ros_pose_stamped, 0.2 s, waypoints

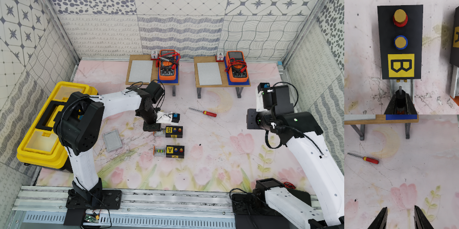R 258 -273 213, 58 0 -81, 0 -100 1, 36. L 297 84 40, 0 -26 -96, -100 3 -1, 11. Camera -143 -3 863, 53 3 -85, 3 -100 -2
right_pose: {position: {x: 0.2576, y: -0.2732, z: 0.2127}, orientation: {x: 0.953, y: 0.003, z: 0.304, w: 0.002}}
right_gripper: {position: 0.0360}
left_pose: {position: {x: 0.2972, y: 0.0840, z: 0.0402}, orientation: {x: 0.691, y: -0.711, z: 0.095, w: 0.093}}
left_gripper: {position: 0.0109}

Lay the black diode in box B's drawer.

right_pose: {position: {x: 0.2577, y: -0.2734, z: 0.2129}, orientation: {x: 0.952, y: 0.002, z: 0.305, w: 0.002}}
right_gripper: {position: 0.0358}
left_pose: {position: {x: 0.2986, y: 0.0800, z: 0.0305}, orientation: {x: 0.696, y: -0.711, z: 0.070, w: 0.073}}
left_gripper: {position: 0.0000}
